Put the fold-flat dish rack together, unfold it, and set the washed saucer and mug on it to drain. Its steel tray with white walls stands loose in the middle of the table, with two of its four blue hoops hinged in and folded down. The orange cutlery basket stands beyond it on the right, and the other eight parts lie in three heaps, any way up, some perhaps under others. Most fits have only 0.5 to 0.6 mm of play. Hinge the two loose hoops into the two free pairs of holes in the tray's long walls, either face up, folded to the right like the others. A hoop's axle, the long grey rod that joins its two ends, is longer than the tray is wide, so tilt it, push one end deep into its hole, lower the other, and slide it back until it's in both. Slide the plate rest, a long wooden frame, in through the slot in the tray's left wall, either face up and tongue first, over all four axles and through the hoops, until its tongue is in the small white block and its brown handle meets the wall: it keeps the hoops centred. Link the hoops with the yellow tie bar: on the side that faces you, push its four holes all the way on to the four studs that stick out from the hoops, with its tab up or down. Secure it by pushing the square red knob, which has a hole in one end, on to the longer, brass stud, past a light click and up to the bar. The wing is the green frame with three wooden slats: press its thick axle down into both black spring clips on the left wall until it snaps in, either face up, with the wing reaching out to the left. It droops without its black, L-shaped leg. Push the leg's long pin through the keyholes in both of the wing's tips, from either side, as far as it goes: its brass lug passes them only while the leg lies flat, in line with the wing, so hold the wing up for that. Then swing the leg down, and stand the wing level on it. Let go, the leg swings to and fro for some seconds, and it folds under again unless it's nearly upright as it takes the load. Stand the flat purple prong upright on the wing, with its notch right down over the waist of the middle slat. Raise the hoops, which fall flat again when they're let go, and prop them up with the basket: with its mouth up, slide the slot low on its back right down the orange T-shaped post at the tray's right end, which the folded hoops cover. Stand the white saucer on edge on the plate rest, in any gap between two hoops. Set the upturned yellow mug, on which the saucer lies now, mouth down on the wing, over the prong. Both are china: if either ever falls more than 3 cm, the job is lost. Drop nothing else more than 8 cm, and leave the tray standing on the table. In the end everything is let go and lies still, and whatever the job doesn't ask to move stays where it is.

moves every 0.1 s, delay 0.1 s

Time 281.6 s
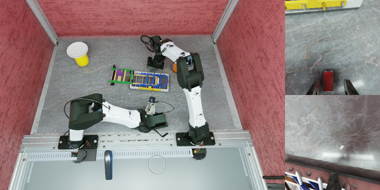C563 R514725408476597499597524491000 L511724338513577562597502477038

L494519500501500504500
L495516501501500504500
L494516501501500504500
L494515501501500504500
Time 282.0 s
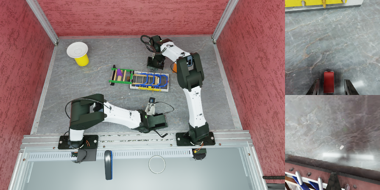C563 R514725408476597499597524491000 L511725338513577562597502477038

L494515500501500504500
L494513500501500503500
L496508500
L499502500
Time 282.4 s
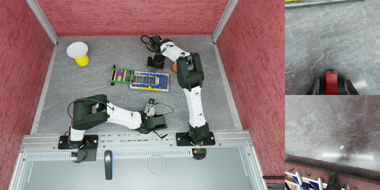C563 R514725408476597499597524491000 L509728338511577563597505477038

hold
hold
hold
hold
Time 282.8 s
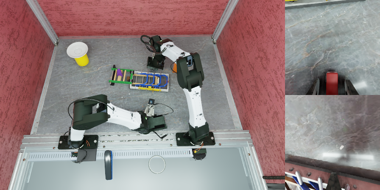C563 R514725408476597499597524491000 L510729338511577563597505477038

L500501500500500501461
L500501500500500501461
L500500500499500501483
L500500500499500501484
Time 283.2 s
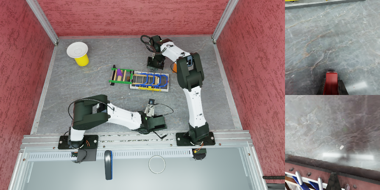C563 R514725408476597499597524491000 L509729338511577563597505477016

L500500500499500500484
L496493500499500502490
L492486499499500505490
L497470500499500502490
L504456500499500498490
L507458501500500494490
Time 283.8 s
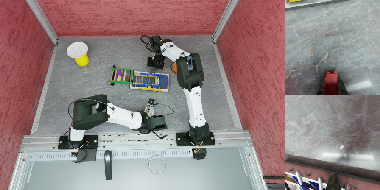C563 R514725408476597499597524491000 L508726338506578563597511477016

L506466500500500494490
L502480500500500496490
L501488500
L503488500499500497490
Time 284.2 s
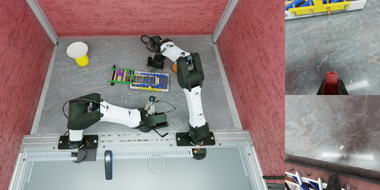C563 R514725408476597499597523491000 L508721338508577563597509477016

L504488500499500496490
L504488500500500496490
L504489500500500496490
L503493500
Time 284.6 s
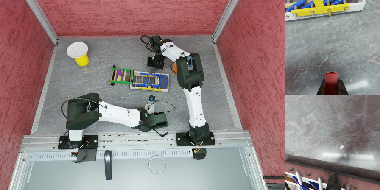C563 R514725408476597499597523491000 L509718338510577563597507477016

L502498500
hold
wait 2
L503503514498497495490
L506504529497495490490
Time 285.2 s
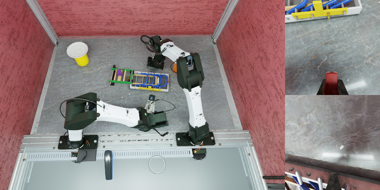C563 R514725408476597499597523491000 L510717338511577563597505477016

L507504530497495490490
L507505536498494488490
L509507533497495487490
L508508527498497489490
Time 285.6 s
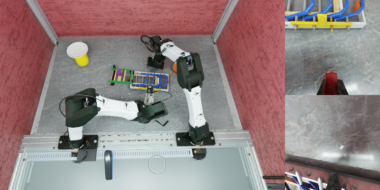C563 R514725408476597499597523491000 L511717349516577562599491485016

L507511525498497490490
L507514521498499492490
L506517518498499494490
L504519517498499496490
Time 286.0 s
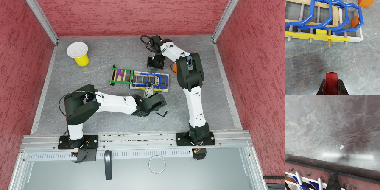C563 R514725408476597499597523491000 L513716356522575562598481490016

L502521511
L501520509
L500519508
L499519509
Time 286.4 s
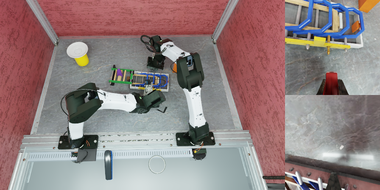C563 R514725408476597499597523491000 L514718360524575561597477491017

L499519510
L499518511
L500517509
L500514506
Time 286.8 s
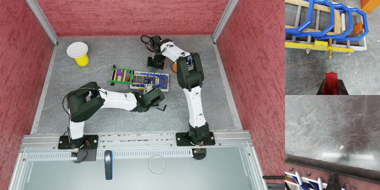C563 R514725408476597499597523491000 L514720363523576561597477491017

L501512504
L501511503
L501511503
L501511503
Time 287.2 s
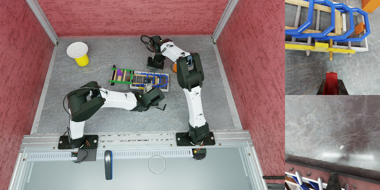C563 R514725408476597499597523491000 L514721363523576561597477491017

L500510503
L500506502
L500502501
hold
